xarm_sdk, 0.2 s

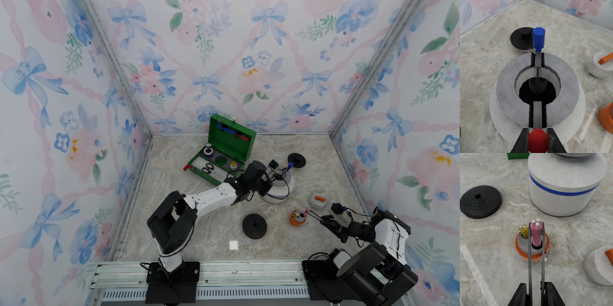R 161 -296 128, 50 61 -61, 77 -64 0, 20. L 327 -88 169, 48 -66 -58, -81 -59 0, 18. Camera -94 95 902, 61 -2 -79, -1 -100 1
right.set_servo_cartesian([160.7, -296.2, 127.7, -179.9, -52.1, 50.4])
right.set_gripper_position(185)
left.set_servo_cartesian([327.5, -88.4, 169.3, 180.0, -54.9, -53.6])
left.set_gripper_position(164)

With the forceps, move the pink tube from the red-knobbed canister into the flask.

right.set_servo_cartesian([160.7, -296.2, 127.7, -180.0, -52.2, 50.4])
right.set_gripper_position(158)
left.set_servo_cartesian([326.4, -89.3, 172.5, 179.6, -55.3, -53.7])
left.set_gripper_position(27)
